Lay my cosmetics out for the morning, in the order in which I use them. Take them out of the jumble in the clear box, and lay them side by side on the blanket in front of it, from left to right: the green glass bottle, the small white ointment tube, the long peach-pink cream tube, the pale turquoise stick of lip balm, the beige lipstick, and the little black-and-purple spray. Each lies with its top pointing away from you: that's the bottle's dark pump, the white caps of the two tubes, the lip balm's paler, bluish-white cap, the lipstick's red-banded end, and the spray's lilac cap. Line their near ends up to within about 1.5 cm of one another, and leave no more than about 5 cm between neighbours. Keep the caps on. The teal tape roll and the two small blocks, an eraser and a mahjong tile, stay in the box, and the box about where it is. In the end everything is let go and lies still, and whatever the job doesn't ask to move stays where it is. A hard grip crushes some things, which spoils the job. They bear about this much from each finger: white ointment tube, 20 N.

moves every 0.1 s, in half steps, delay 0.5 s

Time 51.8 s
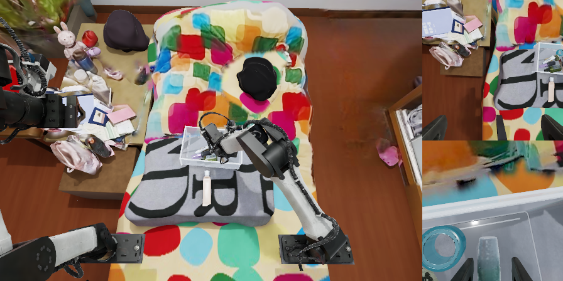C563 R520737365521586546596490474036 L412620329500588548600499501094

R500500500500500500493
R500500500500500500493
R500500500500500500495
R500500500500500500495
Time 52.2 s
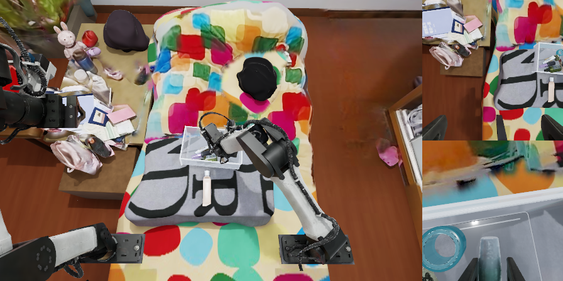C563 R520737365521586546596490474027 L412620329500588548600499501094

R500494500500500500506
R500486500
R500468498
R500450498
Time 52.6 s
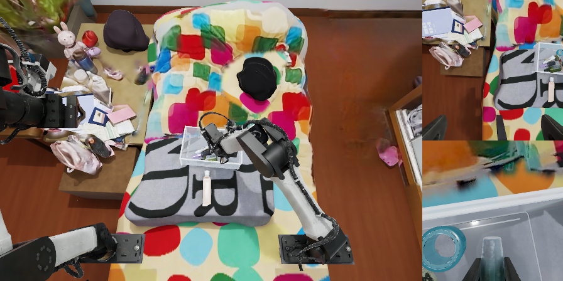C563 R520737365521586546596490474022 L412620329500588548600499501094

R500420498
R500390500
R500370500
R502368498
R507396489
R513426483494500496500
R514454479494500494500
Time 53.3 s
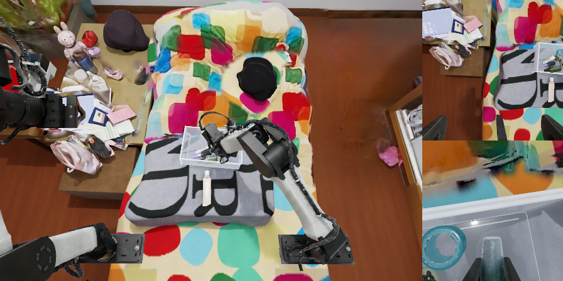C563 R520735365522586546596490474022 L412620329500588548600499501094

R515464481494500496500
R509464487
R507464489
R505462492
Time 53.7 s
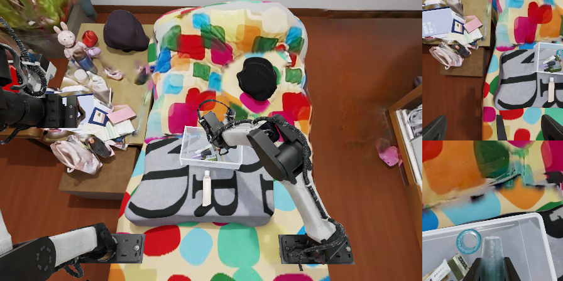C563 R518719367519585549596493474022 L412620329500588548600499501094

R503462492
R503462492
R503462492
R503462492
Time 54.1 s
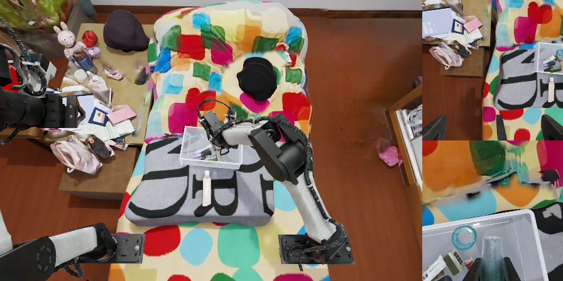C563 R519719366521586547596490474022 L412620329500588548600499501094

R503462492
R503462492
R503462492
R502466494
R500478496
R502492496
R503504492
R504504494
R502504494
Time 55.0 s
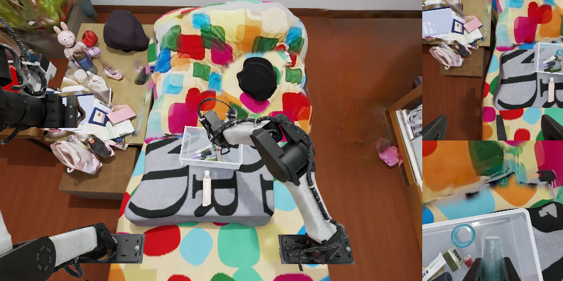C563 R520716366521586547596490474022 L412620329500588548600499501094

R502504496
R502504496
R502504496
R502504496
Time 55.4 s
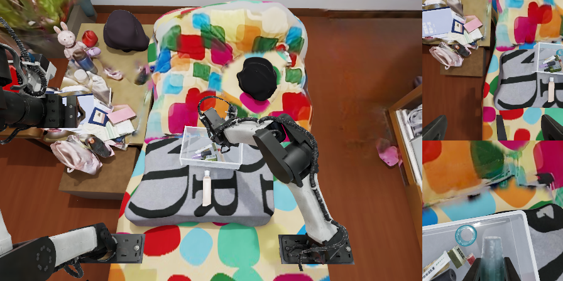C563 R520713366521586547596491474022 L412620329500588548600499501094

R502504496
R502504496
R500502496
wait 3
R497498484500498500500
R494492470498496502500
R486484447498492504500
R475472434501490508500
R463470429503488512500
R456476423503488514500
R456484425503490518500
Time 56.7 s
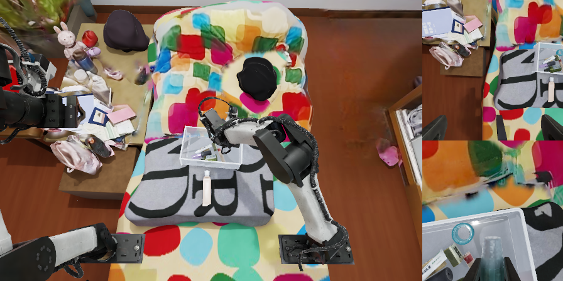C563 R521714364522586546596489474022 L412620329500588548600499501094

R456488421503492518500
R459492441503496518500
R456496441503496520500
R457502437503496520500
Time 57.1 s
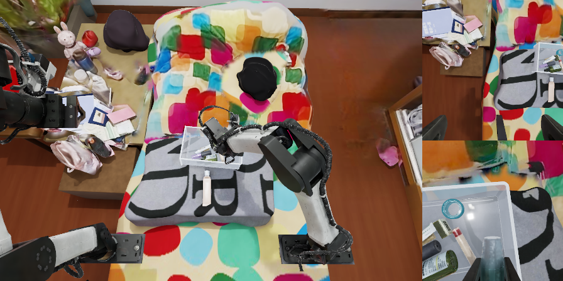C563 R522711352522587544597486480022 L412620329500588548600499501094

R458506421501494520500
R454516417501492520500
R454522421502494522500
R457526435501496520500
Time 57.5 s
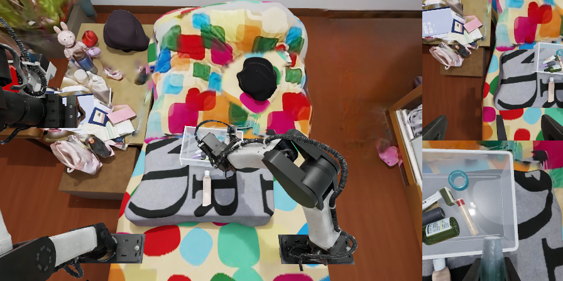C563 R520709341518587545598487486022 L412620329500588548600499501094

R459538441501498520500
R458548447501498520500
R465544460501500518500
R471562466499500514500
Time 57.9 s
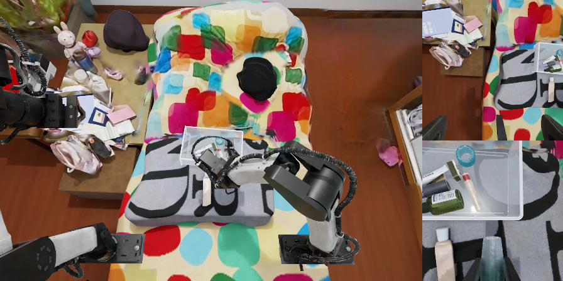C563 R518710327513588546599490493022 L412620329500588548600499501094

R478576470499502512500
R484572473497502508500
R486568477497502508500
R483560485499502510500
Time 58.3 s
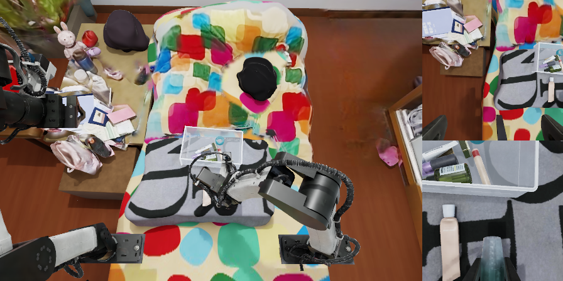C563 R514714317507588547600494497022 L412620329500588548600499501094

R485558485499502508500
R489556483496500506500
R491550485496502506500
R491546487496502506500
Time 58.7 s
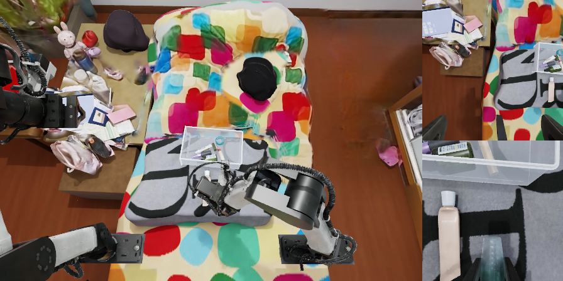C563 R513721314505588548600496498022 L412620329500588548600499501094

R493544486496502504500
R493542486
R491542487
R489538487496500506500
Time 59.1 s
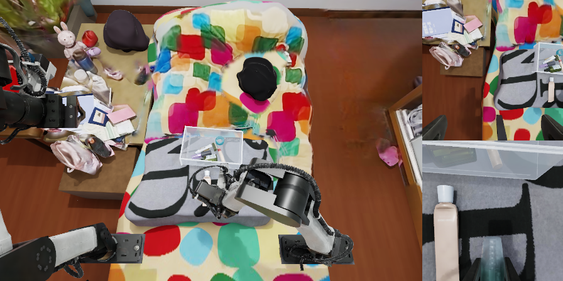C563 R512726313503588548600498498022 L412620329500588548600499501094

R487534489496500506500
R487532489496500506500
R489532489
R491532487
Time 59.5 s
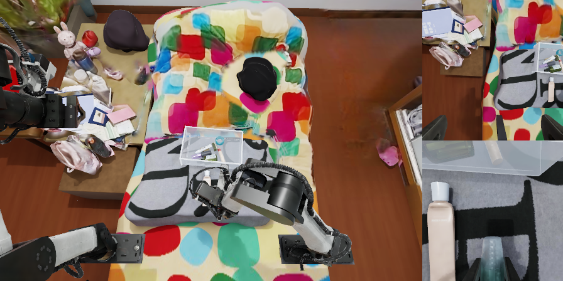C563 R512729313503588548600498497022 L412620329500588548600499501094

R491532487
R491530487
R491530487
R491528487
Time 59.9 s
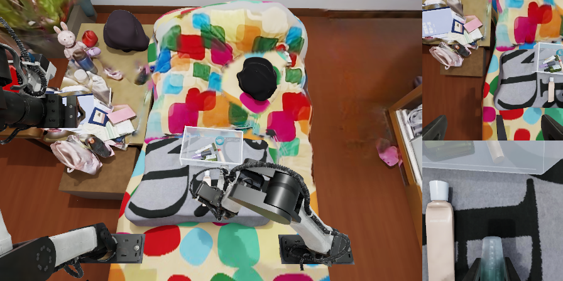C563 R512731313502588548600499497022 L412620329500588548600499501094

R491528487
R491528487
R491528487
R491528487
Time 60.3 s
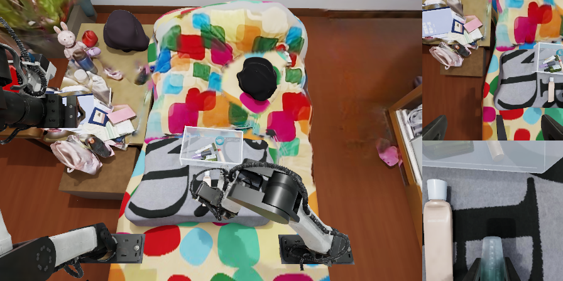C563 R512732313502588548600499497022 L412620329500588548600499501094

R491528487
R491522489
R488510495
R486500501
R488498503
R492500503
R494500502
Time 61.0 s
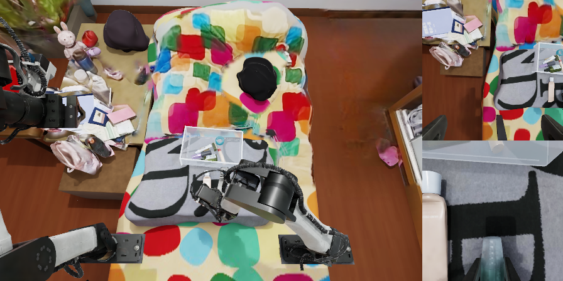C563 R513734312503588547600498498022 L412620329500588548600499501094

R496500502
R496500502
R496500500
R496500500
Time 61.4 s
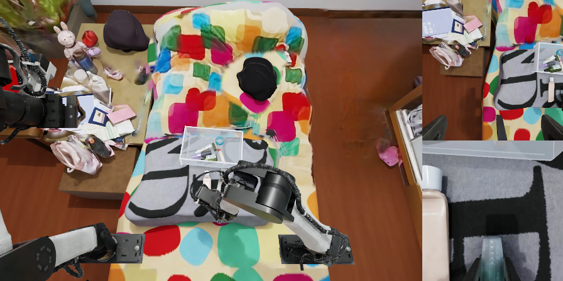C563 R512735312502589546600499498022 L412620329500588548600499501094

hold
hold
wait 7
R500500500500500500514
R500500500500500500505
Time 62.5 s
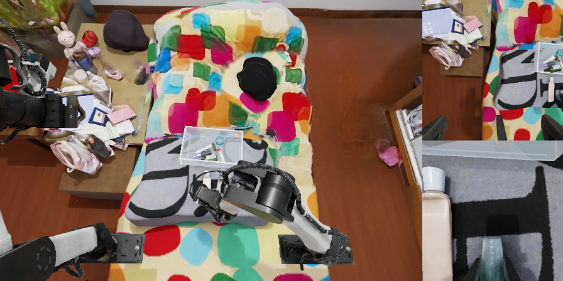C563 R511735312501588547600500497022 L412620329500588548600499501094

hold
R500500500500500500495
hold
hold
hold
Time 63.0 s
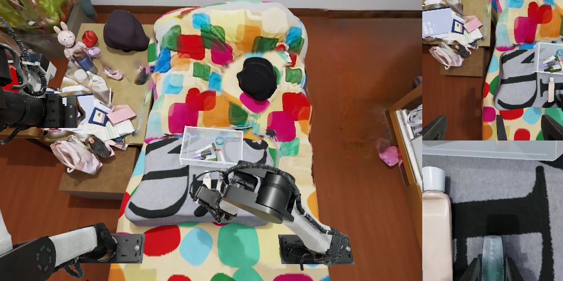C563 R511735312501588547600500497029 L412620329500588548600499501094

R500500500500500500518
R500500500500500500518
R500500500500500500510
hold
hold
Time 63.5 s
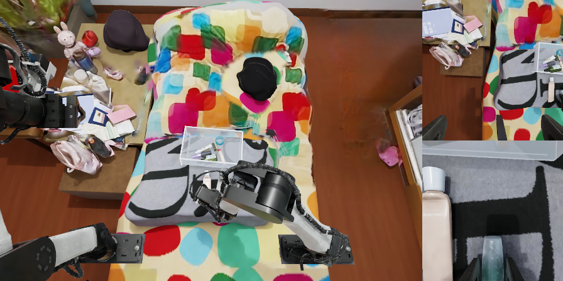C563 R511735312501588547600500497027 L412620329500588548600499501094

hold
R500484500
R502468500
R500432506498494498500
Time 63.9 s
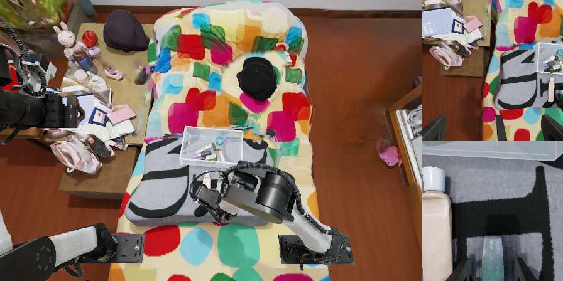C563 R511735312501588547600500497044 L412620329500588548600499501094

R499396512496490498500
R500392524488476495500
R508414529481462487500
R522448530474454480500
R518464529472446478500
R508460525473440484500
R498454528475438492500
R496454530478436496505
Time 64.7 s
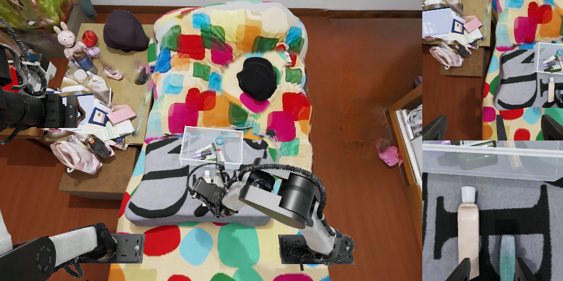C563 R507722315495589546600505502044 L412620329500588548600499501094

R494456529478436498505
R494458529478434500500
R494460527478434502500
R498468524478434502500
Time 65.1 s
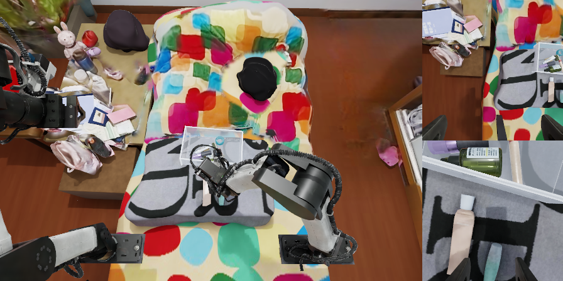C563 R509719321494594533598498522044 L412620329500588548600499501094

R501478520476436502500
R505490514476434502500
R509496509474434502500
R509498507474434506500
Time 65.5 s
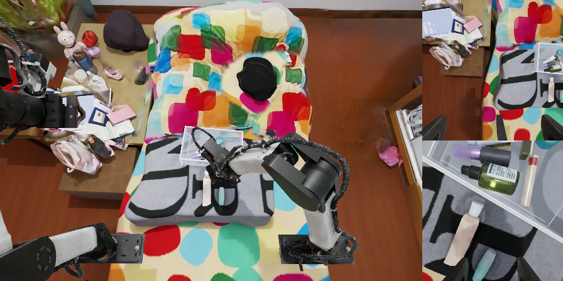C563 R507714328487597522589501546049 L412620329500588548600499501094

R507494510475436508500
R505494510477436512500
R507496508477436514500
R506498506475438516500
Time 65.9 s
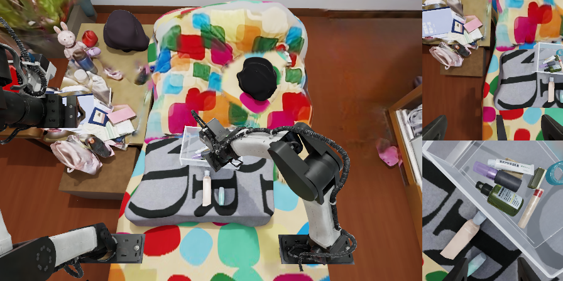C563 R505710336480597512574507567049 L412620329500588548600499501094

R506500506475438518500
R506502504476440522500
R508504499476440524500
R508508495478444524500
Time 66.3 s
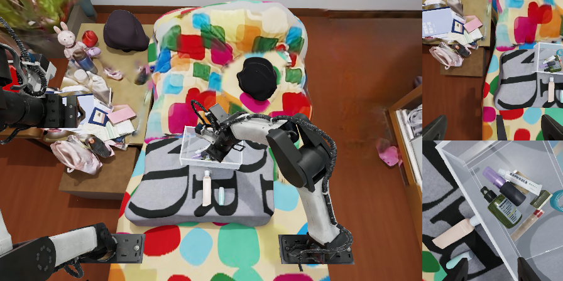C563 R504709343475597499553515584049 L412620329500588548600499501094

R507510491478450522500
R510504479479462516500
R510506473481470513500
R512506471481478511500
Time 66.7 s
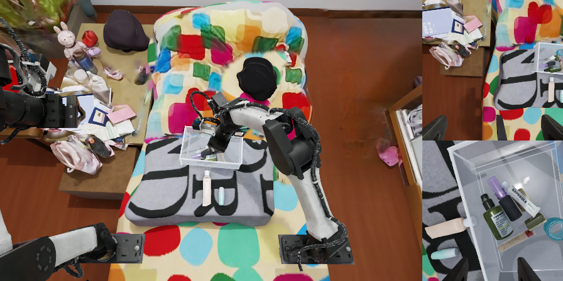C563 R503710350470594487528522593049 L412620329500588548600499501094

R508508479483482513500
R509510483485484511500
R511508481485488509500
R511508481485492509500
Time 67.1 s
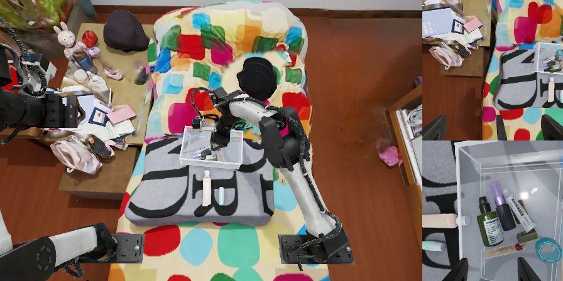C563 R503714354466591476506527596049 L412620329500588548600499501094

R510508479486494507500
R511504481486494507500
R509500483486496507500
R509496483488496507500
